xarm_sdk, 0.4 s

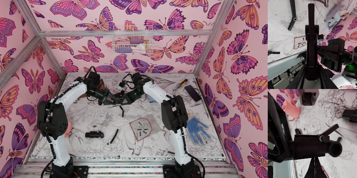R 371 25 124, -16 74 -66, 70 -38 -60, 0. L 358 66 167, -11 -81 -57, 61 -51 61, 30. Camera -116 -51 884, 62 0 -78, 0 -100 -1
right.set_servo_cartesian([371.2, 24.9, 124.0, -137.4, -26.9, 38.7])
right.set_gripper_position(0)
left.set_servo_cartesian([357.6, 66.2, 166.9, 133.2, 33.6, 19.8])
left.set_gripper_position(280)

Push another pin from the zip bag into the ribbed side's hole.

right.set_servo_cartesian([370.8, 26.7, 125.4, -136.8, -27.3, 38.4])
left.set_servo_cartesian([357.1, 67.3, 164.9, 133.3, 34.4, 19.8])
left.set_gripper_position(0)
